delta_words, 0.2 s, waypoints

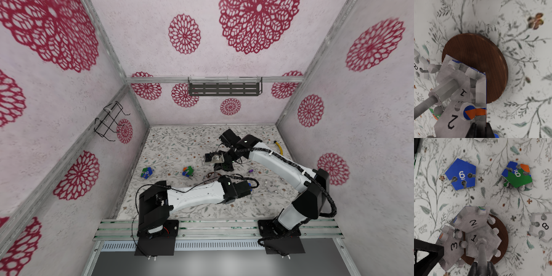R 45 602 296, -54 84 -8, -14 0 99, 10. L 59 692 225, -8 89 45, 17 46 -87, 8. Camera 799, 0 77 64, 100 0 0

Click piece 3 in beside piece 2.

R right 6 down 15 near 4 tipnear 2 tipright 3 close 10 L right 1 tipnear 1 tipright 1 close 8
